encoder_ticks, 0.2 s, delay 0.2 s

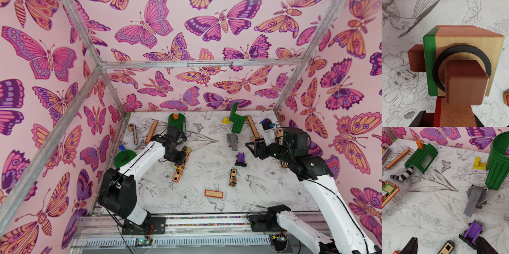R joints 10 53 62 -44 -19 -2, 275 -206 287, 70 45 -55, 43 -89 -17, 58. L joints -25 91 69 -55 12 -1, 283 129 114, 12 -30 -95, -45 -87 22, 43. Camera -105 73 888, 62 0 -78, -2 -100 -1
2158,2655,2754,1545,1833,2025,58,1760,3079,2838,1424,2188,2034,43

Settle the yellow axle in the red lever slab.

2178,2721,2665,1845,1631,1997,57,1773,2964,2791,1569,2341,2100,0
